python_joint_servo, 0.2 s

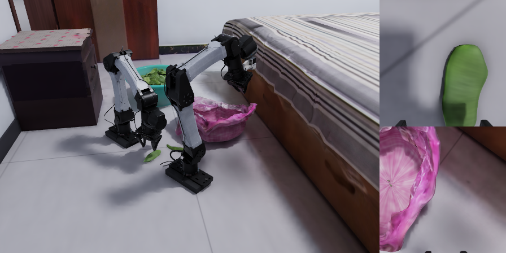R joints -13 76 98 -84 -7 -11, 272 -272 324, 48 1 -88, 0 -100 -1, 23. L joints -95 86 48 -55 0 -111, -17 13 51, 0 5 -100, 28 -96 -5, 58. Camera -697 -878 797, 63 59 -50, 68 -73 0
right.servo_j([-0.226, 1.320, 1.710, -1.472, -0.118, -0.201])
right.gripper.move(0.023)
left.servo_j([-1.653, 1.493, 0.834, -0.966, 0.003, -1.940])
left.gripper.move(0.058)

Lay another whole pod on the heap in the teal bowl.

right.gripper.move(0.024)
left.servo_j([-1.622, 1.522, 0.784, -0.836, 0.002, -1.902])
